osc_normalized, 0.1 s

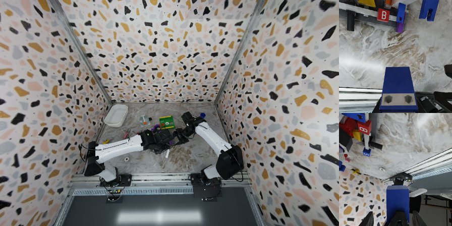R 194 -88 194, -18 67 -72, -88 -44 -19, 46. L 157 -34 186, 25 -30 -92, 35 -86 37, 32. Camera -138 -48 898, 64 -2 -77, -1 -100 1

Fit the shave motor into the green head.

[0.000, 0.000, 0.000, 0.000, 0.000, 0.000, -0.01, 0.000, 0.000, 0.000, 0.000, 0.000, 0.000, 1.00]
